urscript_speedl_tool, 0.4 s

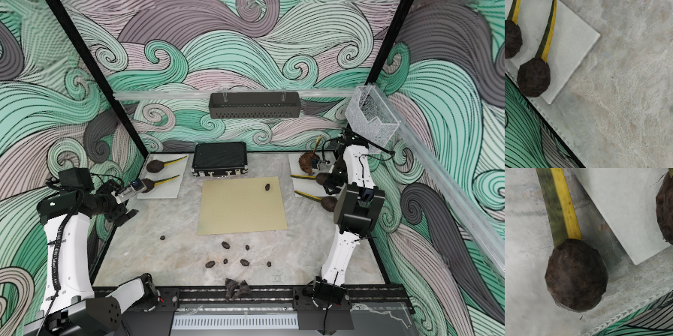R 337 723 525, 1 100 6, 55 -5 84, 93. L -434 609 378, 5 81 59, 59 45 -67, 93. Camera 880, -1 76 65, 100 1 0

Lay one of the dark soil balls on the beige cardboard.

speedl(in_tool([-0.014, 0.005, 0.042, -0.01, -0.13, -0.16]), a=5) # right
rq_move(0) # right
speedl(in_tool([0.000, 0.000, 0.000, 0.00, 0.00, 0.00]), a=5) # left
rq_move(0) # left
